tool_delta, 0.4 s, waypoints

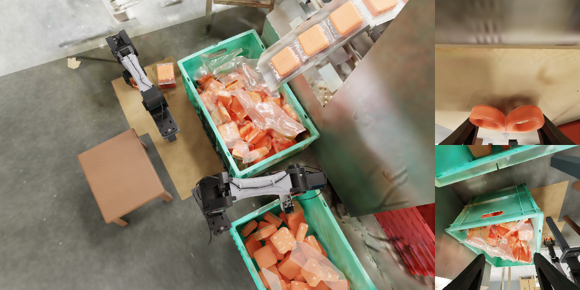R 215 1171 220, -8 95 30, -97 -1 -23, 65. L -443 1639 847, 16 95 -27, 88 -1 47, 73. Camera 1662, 0 96 28, 100 0 0

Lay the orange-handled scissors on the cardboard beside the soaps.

R500500500500500500501 L496499504500499500459
